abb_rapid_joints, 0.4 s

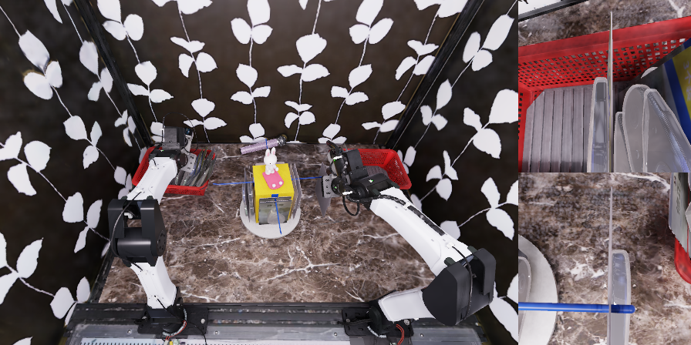R joints 23 82 73 -41 11 12, 367 -181 207, 64 7 -77, 12 -99 0, 2. L joints 2 104 87 -30 -9 17, 502 343 168, 65 18 -74, -9 -95 -31, 3. Camera -129 55 874, 63 0 -78, 1 -100 1
T_ROB_R: MoveAbsJ [23.3,82.0,72.8,-41.5,10.8,12.1], vmax, fine, tool0;
T_ROB_R: g_MoveTo 2.3;
T_ROB_L: MoveAbsJ [2.1,103.8,87.3,-30.1,-9.1,16.9], vmax, fine, tool0;
T_ROB_L: g_MoveTo 2.7;

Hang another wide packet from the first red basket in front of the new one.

T_ROB_R: MoveAbsJ [23.3,82.0,72.8,-41.5,10.9,12.1], vmax, fine, tool0;
T_ROB_R: g_MoveTo 0.0;
T_ROB_L: MoveAbsJ [1.9,103.9,87.9,-29.4,-9.4,16.9], vmax, fine, tool0;
T_ROB_L: g_MoveTo 0.0;
